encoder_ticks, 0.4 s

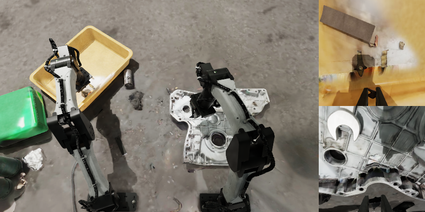R joints 12 117 103 -84 -13 79, 343 -115 118, -18 19 -97, -91 -40 9, 16. L joints 18 139 132 -69 -3 -33, 498 397 87, 21 12 -97, 77 -64 9, 11. Camera 63 36 885, 38 0 -92, 1 -100 0
2187,3380,3215,1098,1900,2943,16,2248,3628,3546,1260,2018,1674,11

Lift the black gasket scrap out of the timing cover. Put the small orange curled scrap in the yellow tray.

2187,3380,3215,1098,1900,2943,0,2268,3645,3501,1360,2042,1697,0
